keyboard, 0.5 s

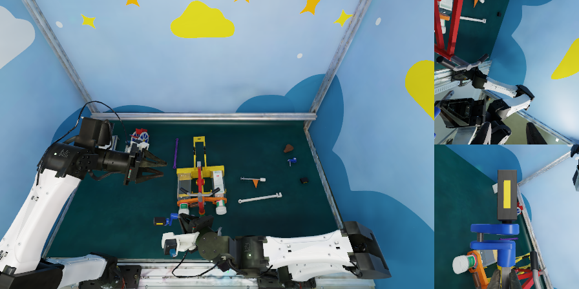R -100 634 223, -70 26 66, 23 -80 56, 7. L -157 504 316, 91 41 7, 36 -86 37, 34. Camera 871, 0 78 63, 100 0 0

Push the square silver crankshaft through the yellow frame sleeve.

R> d40 r51 w3 i19 q3 j6 x7 L> d22 r5 s6 k5 e1 l2
